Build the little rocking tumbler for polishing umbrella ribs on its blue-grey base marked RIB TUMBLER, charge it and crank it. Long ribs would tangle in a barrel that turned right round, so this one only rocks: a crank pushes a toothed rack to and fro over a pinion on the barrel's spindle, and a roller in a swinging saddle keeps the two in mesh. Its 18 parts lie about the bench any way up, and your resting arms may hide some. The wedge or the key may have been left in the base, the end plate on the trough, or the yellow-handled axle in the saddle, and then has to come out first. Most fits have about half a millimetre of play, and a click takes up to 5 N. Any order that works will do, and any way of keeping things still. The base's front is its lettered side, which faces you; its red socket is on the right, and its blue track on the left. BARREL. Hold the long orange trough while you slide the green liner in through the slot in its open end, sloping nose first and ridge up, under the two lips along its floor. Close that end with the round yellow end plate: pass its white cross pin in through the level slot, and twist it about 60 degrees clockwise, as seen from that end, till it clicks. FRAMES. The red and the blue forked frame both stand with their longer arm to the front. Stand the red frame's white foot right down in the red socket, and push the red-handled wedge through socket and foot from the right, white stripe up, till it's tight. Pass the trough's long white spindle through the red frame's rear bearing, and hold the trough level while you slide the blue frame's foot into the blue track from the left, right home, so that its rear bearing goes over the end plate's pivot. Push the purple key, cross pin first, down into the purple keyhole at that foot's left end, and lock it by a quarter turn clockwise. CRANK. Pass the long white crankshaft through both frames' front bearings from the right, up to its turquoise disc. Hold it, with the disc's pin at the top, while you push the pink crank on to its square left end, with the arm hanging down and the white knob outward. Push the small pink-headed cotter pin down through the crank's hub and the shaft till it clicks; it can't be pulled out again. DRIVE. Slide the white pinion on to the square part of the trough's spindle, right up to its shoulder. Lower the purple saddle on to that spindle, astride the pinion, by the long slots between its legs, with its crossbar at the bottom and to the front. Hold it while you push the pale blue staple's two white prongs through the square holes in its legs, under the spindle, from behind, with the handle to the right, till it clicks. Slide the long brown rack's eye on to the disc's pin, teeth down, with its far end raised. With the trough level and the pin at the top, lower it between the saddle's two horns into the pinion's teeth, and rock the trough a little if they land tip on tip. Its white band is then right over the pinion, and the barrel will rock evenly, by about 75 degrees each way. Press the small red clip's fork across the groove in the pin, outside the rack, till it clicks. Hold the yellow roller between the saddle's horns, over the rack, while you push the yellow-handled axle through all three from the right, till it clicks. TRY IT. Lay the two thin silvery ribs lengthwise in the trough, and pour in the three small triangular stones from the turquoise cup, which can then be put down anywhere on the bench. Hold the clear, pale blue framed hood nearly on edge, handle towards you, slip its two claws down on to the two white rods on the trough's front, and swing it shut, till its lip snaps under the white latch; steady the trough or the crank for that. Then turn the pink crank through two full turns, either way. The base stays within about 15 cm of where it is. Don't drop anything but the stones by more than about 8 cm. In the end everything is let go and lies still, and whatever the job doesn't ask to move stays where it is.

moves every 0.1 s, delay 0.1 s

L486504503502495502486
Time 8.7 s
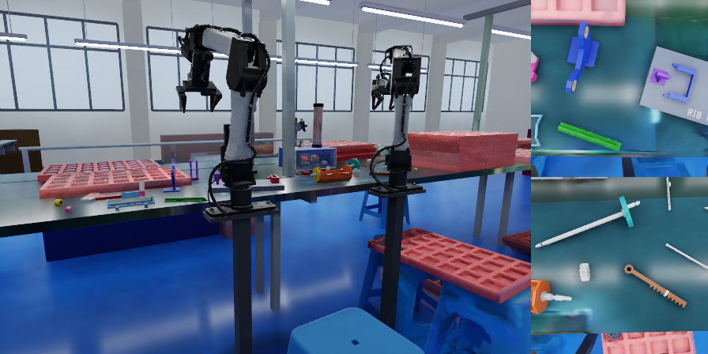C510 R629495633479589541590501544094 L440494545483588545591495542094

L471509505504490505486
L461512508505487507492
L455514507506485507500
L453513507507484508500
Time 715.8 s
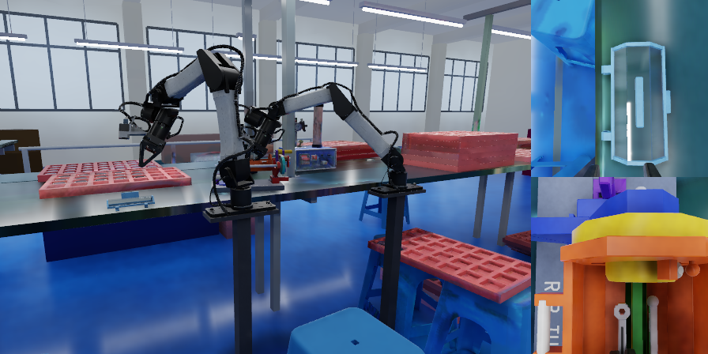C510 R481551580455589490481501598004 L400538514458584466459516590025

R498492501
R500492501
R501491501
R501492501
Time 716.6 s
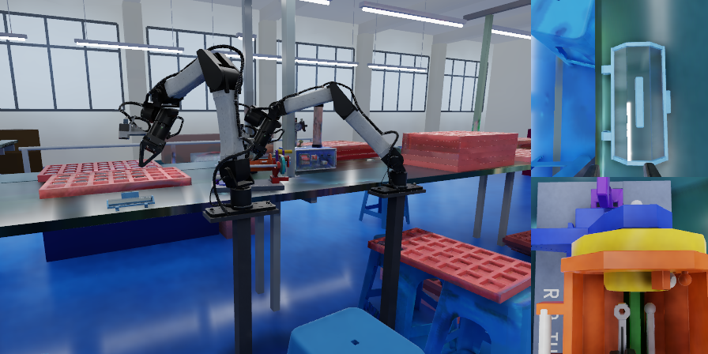C510 R480550580453588491481500598004 L400538514458584466459516590025

R500499500
hold
hold
R500501500500500499514
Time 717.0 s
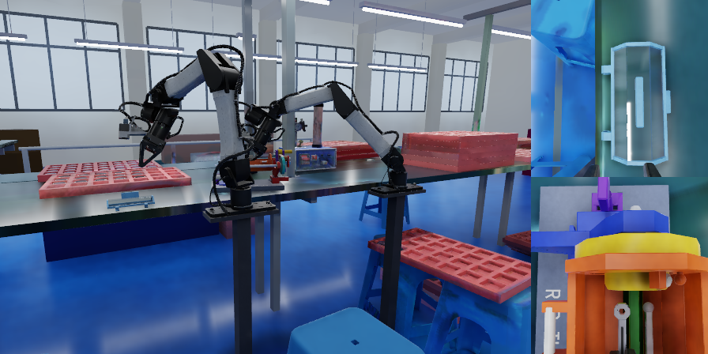C510 R480550580453588491481500598004 L400538514458584466459516590025

R500501500500500499512
R500501500500500499507
hold
hold
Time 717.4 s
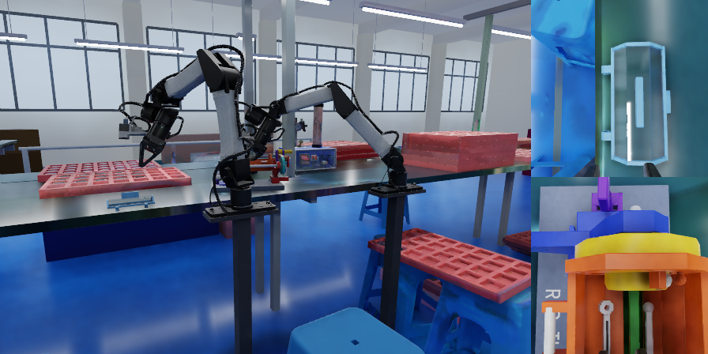C510 R480550580453588491481500598015 L400538514458584466459516590025

hold
hold
R501503500
R502505499
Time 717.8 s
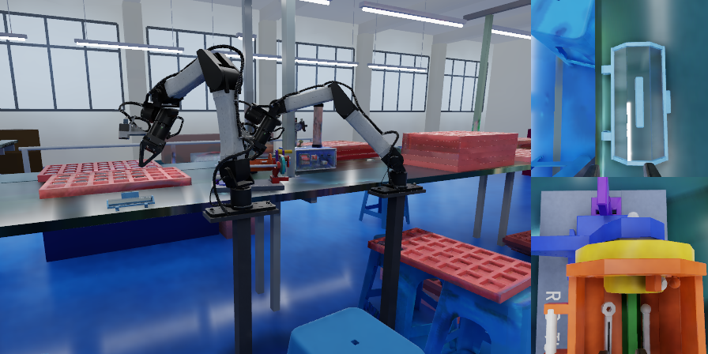C510 R479548580452587491481500598015 L400538514458584466459516590025

R502505499
R501505500
R501504500
R501504500
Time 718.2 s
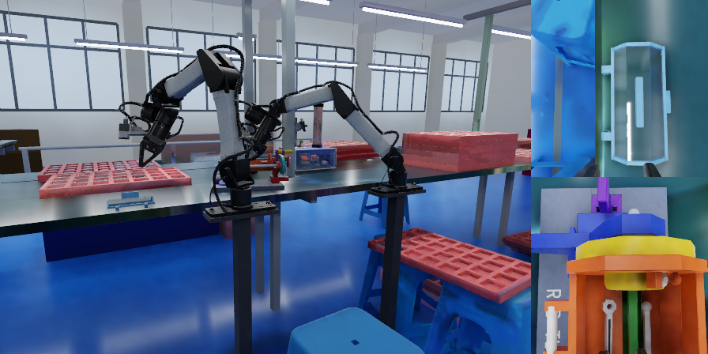C510 R480549580453588491481500598015 L400538514458584466459516590025

R500504500
R500504500
R500503500
R500504500
R500503500
R500503500
R500503500
R500503500
R500503500
R500503499
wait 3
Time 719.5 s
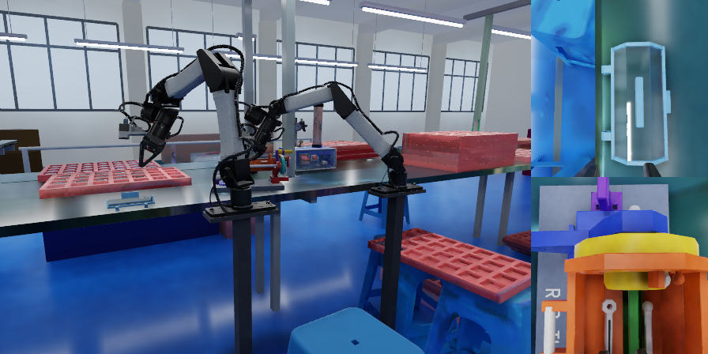C510 R480549580453588491481500598015 L400538514458584466459516590025

hold
R503490500499500499500
R505480499499501498500
R498465508499503503500
R491455516500506509500
R489465528499510513500
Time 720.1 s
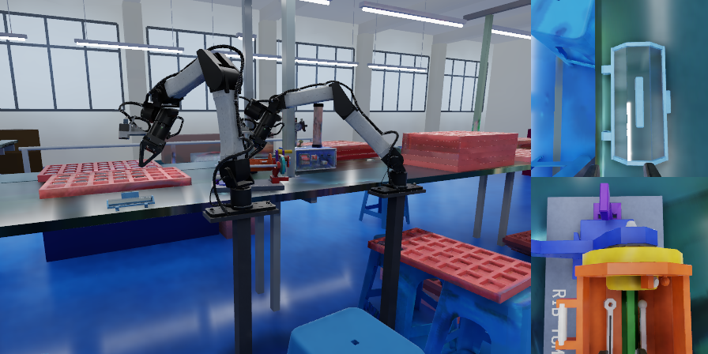C510 R478540581450586492482499598015 L400538514458584466459516590025

R491477540499513514500
R492482542499513514500
R490480545500514518540
R488474545501514523540
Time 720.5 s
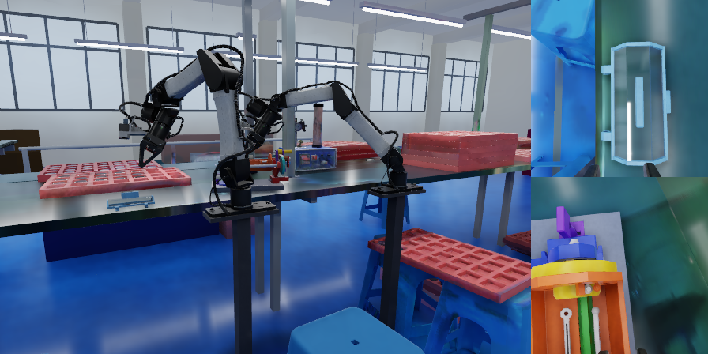C510 R477542592445583497494500600033 L400538514458584466459516590025

R488470538502512523540
R488461542503513526526
R485452547505513530516
R486449546506513529500
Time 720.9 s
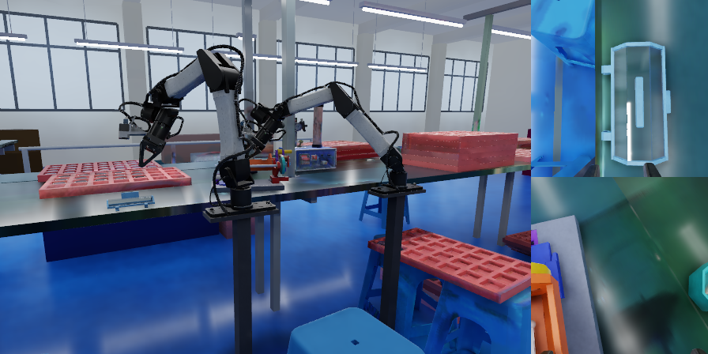C510 R477547600438579500504503600079 L400538514458584466459516590025

R487446557508515532500
R487444555509514529500
R495449552508514527500
R495452535507510523500
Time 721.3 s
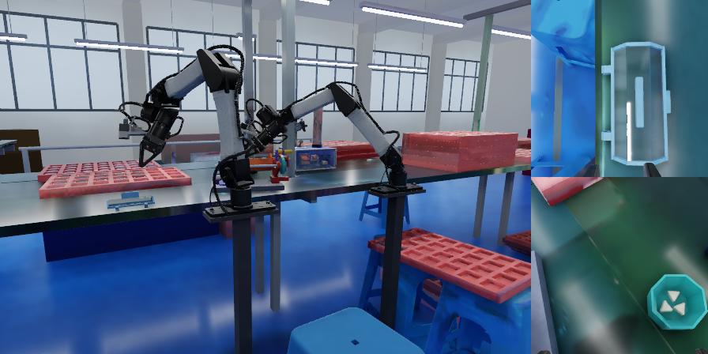C510 R476544615427567512517502598079 L400538514458584466459516590025

R496468529506508521500
R497479525505507519500
R500484524505507517500
R500490520504505514500
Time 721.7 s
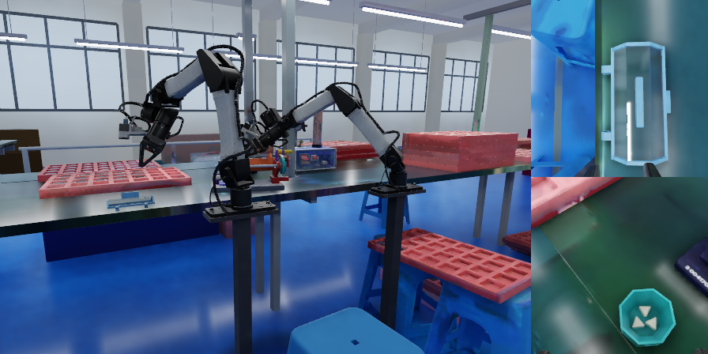C510 R475546620421560517523503597079 L400538514458584466459516590025

R499493514504503511500
R497496508504502509500
R498502506503501507500
R499503505503501506500
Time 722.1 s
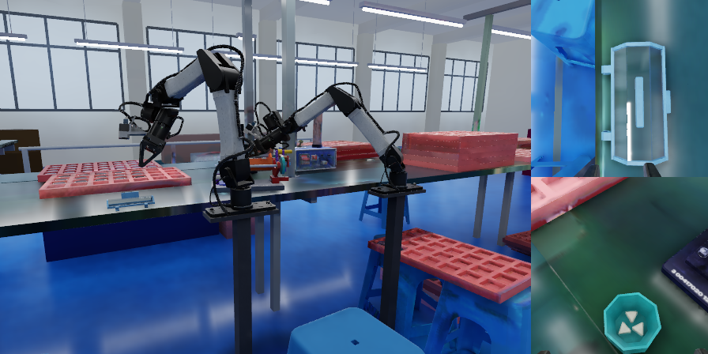C510 R475546622419555519524502597079 L400538514458584466459516590025

R500506505502501504500
R501506504502501504500
R501506504501501504500
R501507504501501503500
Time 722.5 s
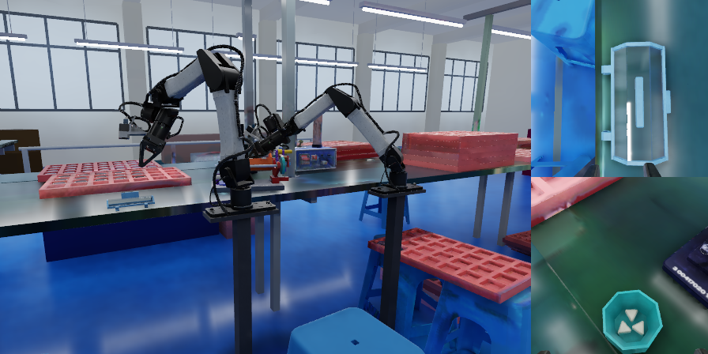C510 R476549622419555519524502597079 L400538514458584466459516590025

R501507504501501503500
R501506504501501503500
R501503504502501504500
R500500504502501504500
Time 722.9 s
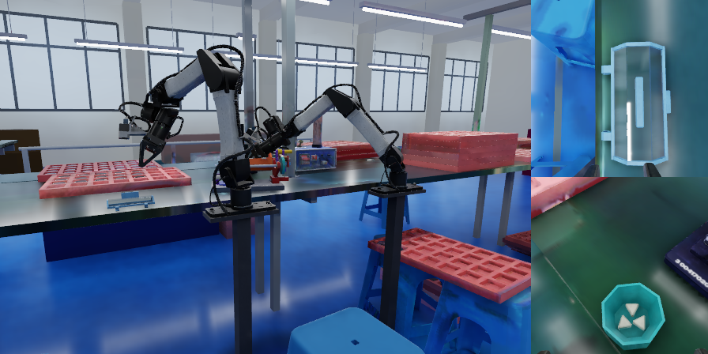C510 R476552622420556519524502597079 L400538514458584466459516590025

R500499505502501504500
R500498505502501504500
R500498505502501504500
R500498504502501504500
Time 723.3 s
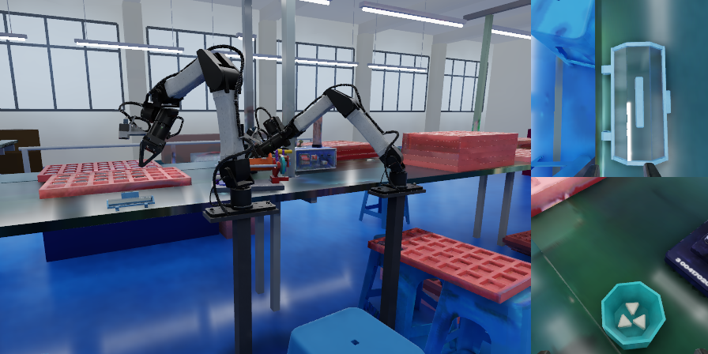C510 R476552622419556519524502597079 L400538514458584466459516590025

R500497505501501503500
R499495504501501503500
R499496503
R499498501
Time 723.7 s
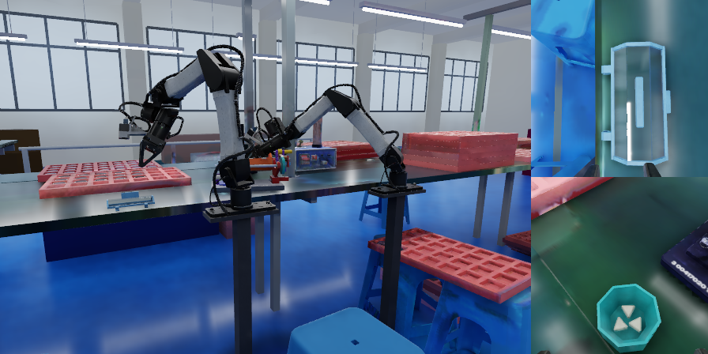C510 R476551624418553521525502597079 L400538514458584466459516590025

hold
hold
R501502499
R501502499
hold
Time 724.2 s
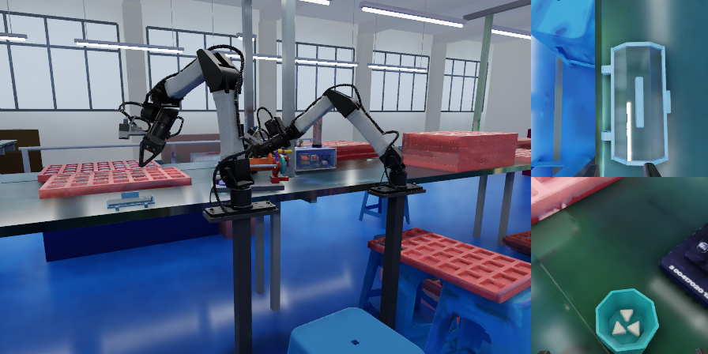C510 R476551624418553521525502597079 L400538514458584466459516590025

hold
hold
R495507500500497499500
R491514500501493499500
R487519502502491499500
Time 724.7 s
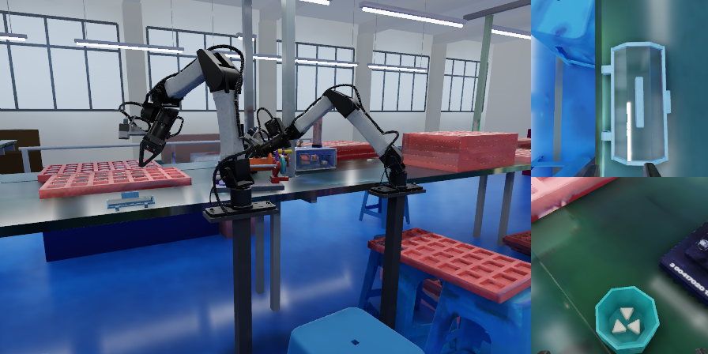C510 R476554624418554520525502597079 L400538514458584466459516590025

R483516504502490500500
R480507505504489502500
R479501504504488503500
R484496500504490503500
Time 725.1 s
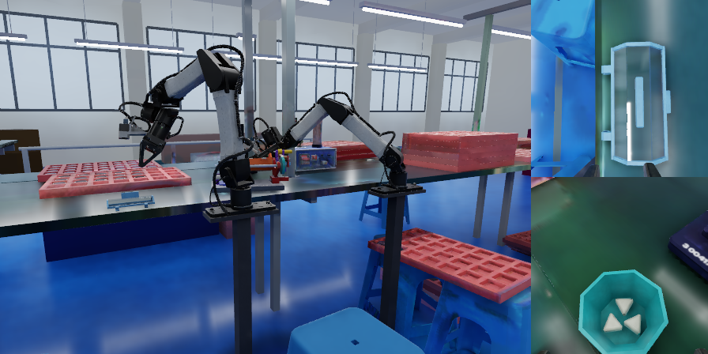C510 R472564626418556516520502598079 L400538514458584466459516590025

R486498499503490502500
R487499499502491501500
R486499501503491502500
R490500500502492501500
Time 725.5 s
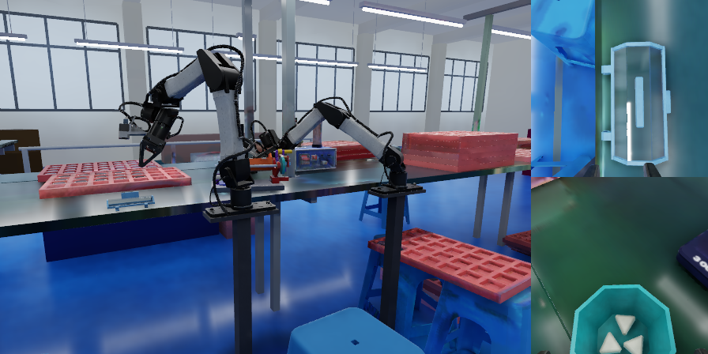C510 R469566627417554513516501599079 L400538514458584466459516590025

R492499500501494500500
R492497500501496501500
R491496499501496501495
R492497498501496501495
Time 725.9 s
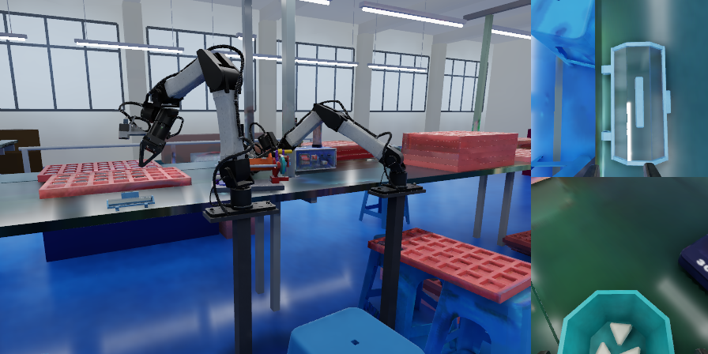C510 R468568627417554512515500599078 L400538514458584466459516590025

R491498498501496501494
R491498497501496501495
R491495497501496501500
R492492497502496501500
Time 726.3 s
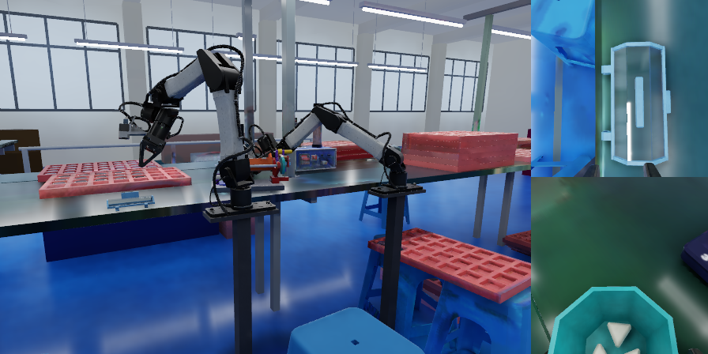C510 R467571628417555512515501599071 L400538514458584466459516590025

R492490497502496501500
R493490496501496501500
R493490496502496501500
R493492496501496501500
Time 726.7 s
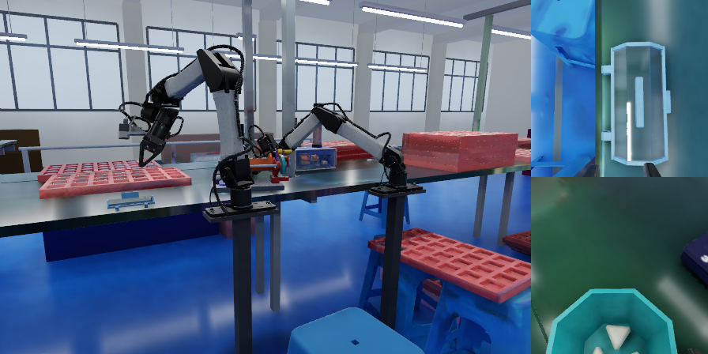C510 R467570628417554512515500599071 L400538514458584466459516590025

R495493496501496500500
R497498495500496500500
R500503495500497499500
R501504496
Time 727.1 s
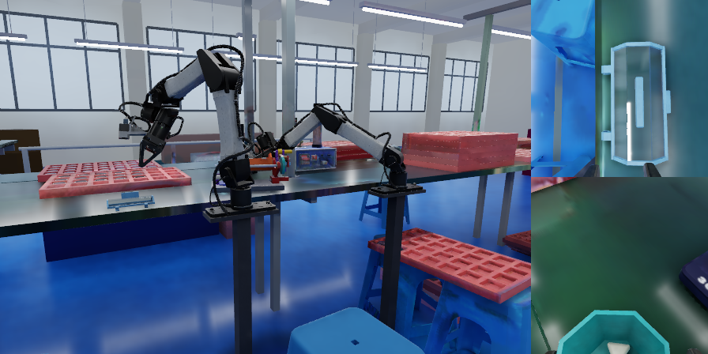C510 R465567628416552511512499599071 L400538514458584466459516590025

R501504497
R501503499
R501502500
R501502500
R501502500
R501502500
hold
R501502499
R500502499
R501502500
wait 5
R500501500499500500494
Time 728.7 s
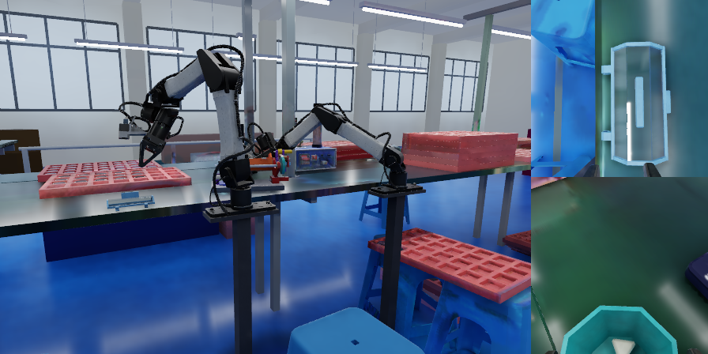C510 R465568627416553510511499599071 L400538514458584466459516590025

R500500500500500500494
R500500500500500500488
R499499500500500500488
R500499500500500500492
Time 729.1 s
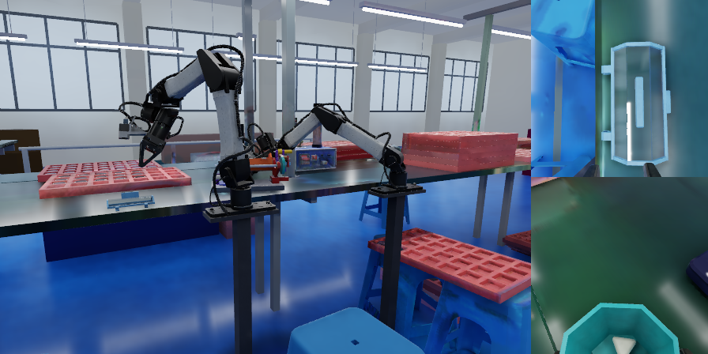C510 R466568627416553510511499599056 L400538514458584466459516590025

hold
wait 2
R500499500500500500494
R500499500500500500494
R500500500500500500494
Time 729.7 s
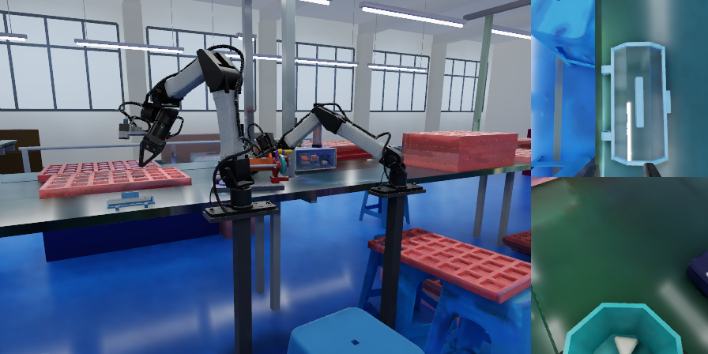C510 R466568627416553510511499599056 L400538514458584466459516590025

R500499500500500500504
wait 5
R501494500499500499500
R502488499
R502480499
R501473498
R502467498498501498500
R503459499498501497500
R502447498497503497500
